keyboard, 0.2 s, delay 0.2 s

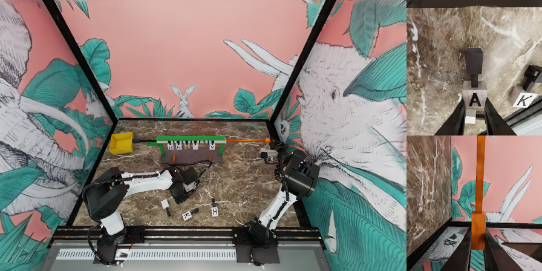R 395 737 566, -34 1 94, 0 -100 1, 18. L -106 863 288, 2 100 2, 55 1 -84, 30. Camera 897, 1 78 63, 100 -1 0

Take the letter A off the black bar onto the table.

R> x3 L> x4
